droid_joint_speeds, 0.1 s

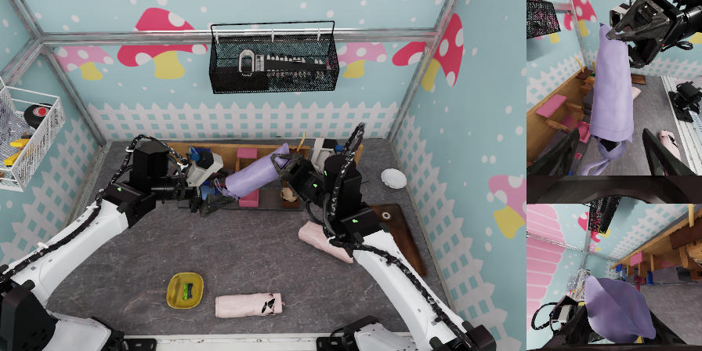R joints 21 64 57 -3 -18 63, 345 -113 328, 75 63 -20, 11 -42 -90, 56. L joints -26 83 69 -15 45 22, 314 17 279, 24 -91 -34, -97 -26 0, 80. Camera -116 -70 882, 61 0 -79, -1 -100 0

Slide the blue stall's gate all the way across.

[0.00, 0.00, 0.01, -0.02, -0.03, 0.00, 0.82, -0.01, -0.03, -0.14, 0.12, -0.04, 0.03, 0.17]
